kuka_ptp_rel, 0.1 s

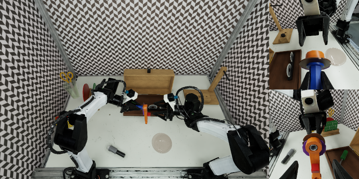R joints 19 84 37 38 -61 -5, 288 -45 215, 15 98 -9, 98 -16 -8, 60. L joints -17 99 75 -42 69 67, 301 48 211, -16 -93 -33, -99 17 -1, 21. Camera -119 57 879, 63 1 -77, 0 -100 -2

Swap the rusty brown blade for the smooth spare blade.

R: PTP_REL {A1 -0.04, A2 -0.04, A3 0.05, A4 -0.07, A5 -0.06, A6 -0.01}
R: GRIP(59.6)
L: GRIP(0.0)
